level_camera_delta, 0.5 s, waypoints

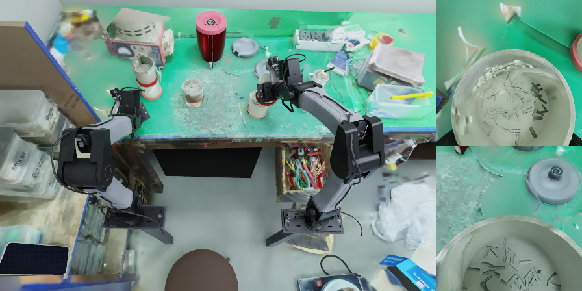R 204 737 623, -18 73 66, 96 -1 28, 83. L -348 820 550, -40 71 58, 83 1 56, 91. Camera 892, 1 89 46, 100 -1 0

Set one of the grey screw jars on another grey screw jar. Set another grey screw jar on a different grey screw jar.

R486511508502498502497 L491519521500502500501
